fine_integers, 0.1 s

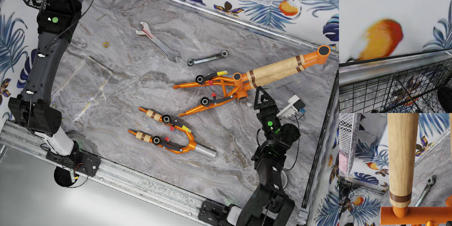R 425 -256 186, 85 51 -12, 12 -41 -90, 86. L 469 497 421, 52 84 -13, 84 -49 22, 33. Camera 15 -73 1181, 23 8 -97, 35 -94 0
42474,-25565,18609,-17285,5343,-10740,8568,46857,49667,42117,-16648,-11878,-16540,3344

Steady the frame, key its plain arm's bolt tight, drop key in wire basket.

42472,-25564,18600,-17285,5341,-10728,8614,46153,48386,43132,-16602,-11823,-16453,3430
